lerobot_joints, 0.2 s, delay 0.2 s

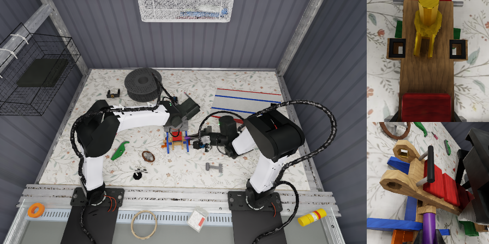R joints 24 100 20 50 -46 -71, 252 -58 47, 25 90 -35, 71 8 70, 13. L joints -53 112 80 -40 -24 -55, 313 9 56, 49 4 -87, 10 -99 1, 48. Camera -189 -47 818, 56 3 -83, 3 -100 -1
{"right_j1.pos": 24.4, "right_j2.pos": 99.8, "right_j3.pos": 19.9, "right_j4.pos": 49.9, "right_j5.pos": -46.5, "right_j6.pos": -71.4, "right_grip.pos": 14, "left_j1.pos": -52.7, "left_j2.pos": 112.4, "left_j3.pos": 79.7, "left_j4.pos": -40.3, "left_j5.pos": -23.8, "left_j6.pos": -54.9, "left_grip.pos": 52}

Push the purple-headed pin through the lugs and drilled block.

{"right_j1.pos": 24.3, "right_j2.pos": 99.6, "right_j3.pos": 19.6, "right_j4.pos": 50.2, "right_j5.pos": -46.1, "right_j6.pos": -71.1, "right_grip.pos": 30, "left_j1.pos": -52.8, "left_j2.pos": 112.2, "left_j3.pos": 79.4, "left_j4.pos": -39.9, "left_j5.pos": -23.7, "left_j6.pos": -54.2, "left_grip.pos": 76}
